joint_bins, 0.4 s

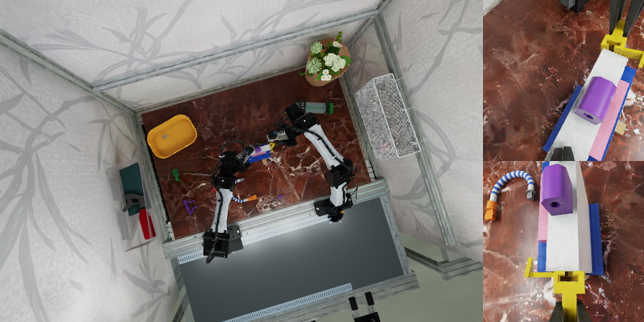R joints 15 127 117 -81 -41 -70, 382 -86 154, -20 63 -75, 97 0 -25, 10. L joints -23 95 63 -13 29 26, 373 61 159, 38 -68 -63, -87 -49 0, 0. Camera 285 116 1378, 5 -1 -100, -27 -96 0

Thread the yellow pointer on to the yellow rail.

128 127 125 129 128 128 11 128 128 128 128 128 128 0
